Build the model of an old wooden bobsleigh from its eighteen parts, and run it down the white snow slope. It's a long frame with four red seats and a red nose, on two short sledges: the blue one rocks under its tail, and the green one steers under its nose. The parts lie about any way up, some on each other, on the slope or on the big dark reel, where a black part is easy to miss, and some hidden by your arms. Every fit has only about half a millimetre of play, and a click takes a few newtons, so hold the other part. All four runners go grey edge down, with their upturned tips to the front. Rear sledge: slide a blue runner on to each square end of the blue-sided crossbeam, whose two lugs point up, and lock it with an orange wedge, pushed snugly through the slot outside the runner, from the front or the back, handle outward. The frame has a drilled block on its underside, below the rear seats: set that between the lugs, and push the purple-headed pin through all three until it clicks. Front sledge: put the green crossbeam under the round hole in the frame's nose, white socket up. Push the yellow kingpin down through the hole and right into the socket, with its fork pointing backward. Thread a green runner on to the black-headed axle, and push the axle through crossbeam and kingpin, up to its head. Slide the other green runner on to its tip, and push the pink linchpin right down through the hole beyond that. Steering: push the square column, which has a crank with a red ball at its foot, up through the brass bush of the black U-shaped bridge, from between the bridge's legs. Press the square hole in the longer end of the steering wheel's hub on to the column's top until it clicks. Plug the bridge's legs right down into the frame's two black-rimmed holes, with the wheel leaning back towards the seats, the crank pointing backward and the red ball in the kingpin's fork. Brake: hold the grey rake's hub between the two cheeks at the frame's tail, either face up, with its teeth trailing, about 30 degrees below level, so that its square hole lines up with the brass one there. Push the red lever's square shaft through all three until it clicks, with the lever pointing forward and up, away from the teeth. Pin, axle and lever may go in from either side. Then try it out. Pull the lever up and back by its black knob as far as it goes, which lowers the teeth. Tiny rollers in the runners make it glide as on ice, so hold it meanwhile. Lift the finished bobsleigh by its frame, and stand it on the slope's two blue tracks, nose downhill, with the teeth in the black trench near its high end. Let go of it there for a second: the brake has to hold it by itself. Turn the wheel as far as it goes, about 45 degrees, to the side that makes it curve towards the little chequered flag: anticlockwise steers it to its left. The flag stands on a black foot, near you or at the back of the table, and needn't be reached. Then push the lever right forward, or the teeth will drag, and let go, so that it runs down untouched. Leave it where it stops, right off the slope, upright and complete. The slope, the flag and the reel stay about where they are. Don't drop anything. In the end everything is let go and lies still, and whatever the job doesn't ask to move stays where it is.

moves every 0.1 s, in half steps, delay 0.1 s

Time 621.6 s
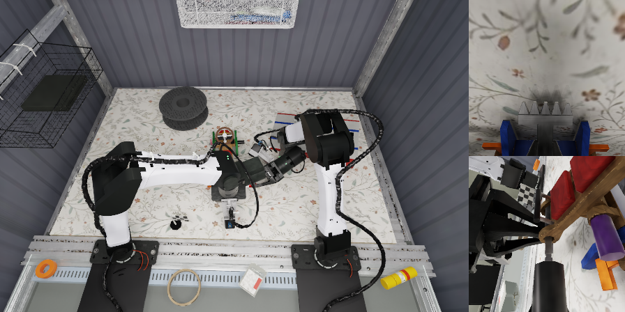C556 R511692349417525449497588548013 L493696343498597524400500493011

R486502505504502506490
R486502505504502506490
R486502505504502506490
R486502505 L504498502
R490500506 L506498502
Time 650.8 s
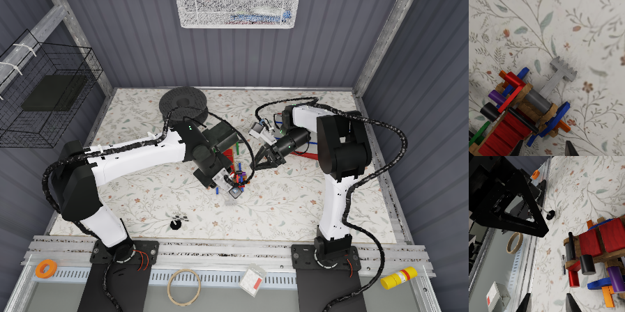C556 R510673356416535458492569572028 L488678347526596507430524432033

R506508510520500501500 L523472513482464451500
R507508514522500501500 L523470511482466449500
R507508514522500501500 L525466513484466447500
R507508516524502501500 L523464513484468447500
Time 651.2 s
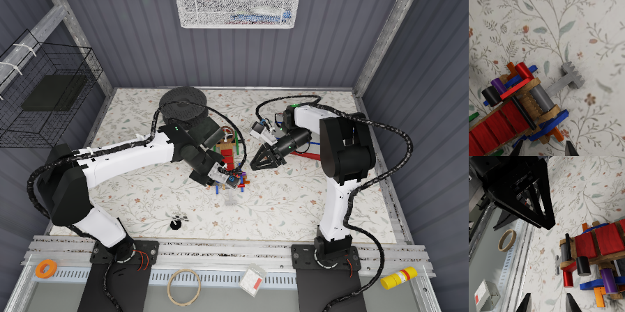C556 R510673356416537460491563578028 L487679348538593504448525419033

R507508516524502501500 L523462515484470447500
R507510518524502501500 L521460517483470445500
R507510520524502501500 L519460515483472445500
R507512520524502501500 L517458513483474445500
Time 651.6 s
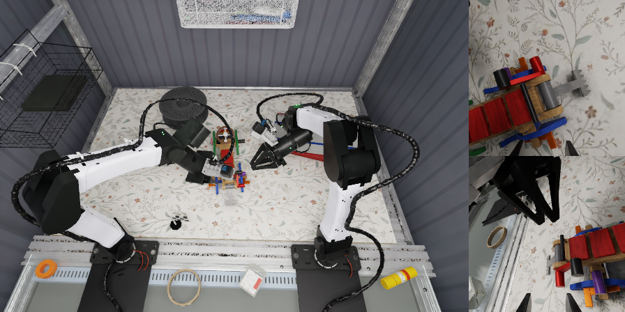C556 R511673357416541464490553584028 L485680350552586504470523407033

R507512522524502501500 L517456513483474443500
R505514522526504501500 L513456513483476443500
R505516524528504501500 L511456512483478443500
R503520522528502501500 L510458510487482443500
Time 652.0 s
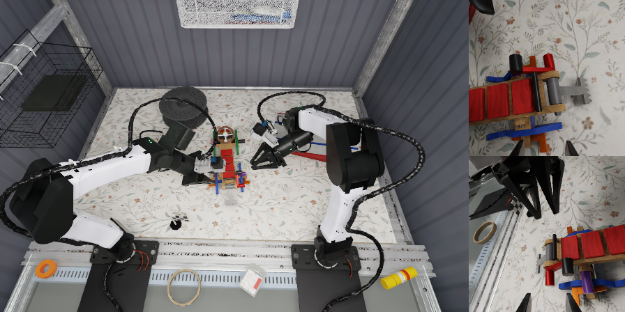C556 R511675358415544470489541590028 L481682351567574505495512401033

R499522524526502501500 L510462508489484444500
R493530522522502501500 L518468507494490450500
R489532519518502501500 L526468509500494456500
R489530517514504499500 L533466511504498462500
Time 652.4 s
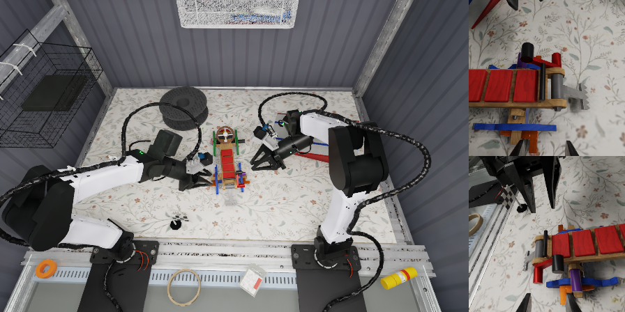C556 R511678360415546475489531595028 L479684351577563507509500400033

R489520515512502499500 L529464511509502470500
R487514513508502500500 L529466511511504475500
R487512513506502500500 L528472507511506479500
R486516509 L530478503511506483500
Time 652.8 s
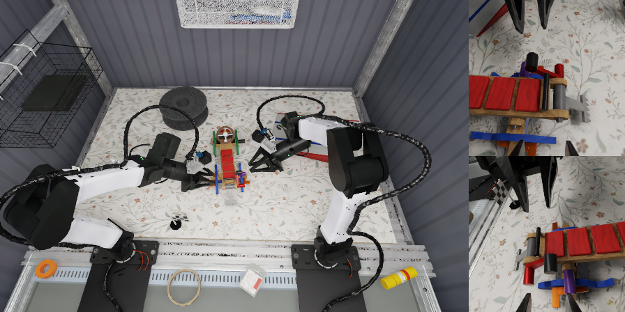C556 R509681360415547478490526596028 L481684352582556509513497401033

R486516507 L530482501509508486500
R486516507 L530482501511508485500
R490512506 L526478501511508485500
R494508508 L522476501513508487500
